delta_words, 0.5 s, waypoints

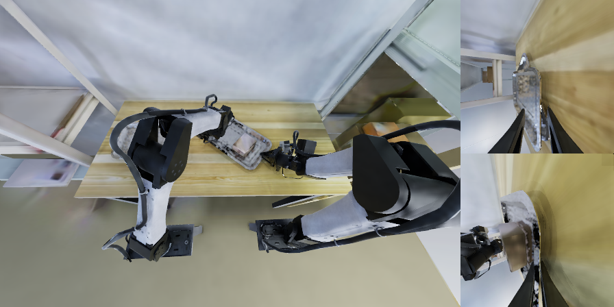R 174 551 286, -66 54 53, 41 84 -34, 7. L -177 494 390, -80 47 38, 51 86 2, 31. Camera 567, 3 88 47, 100 -3 0

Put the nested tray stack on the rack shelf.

R right 0 close 7 L left 38 down 34 near 6 tipaway 0 close 1
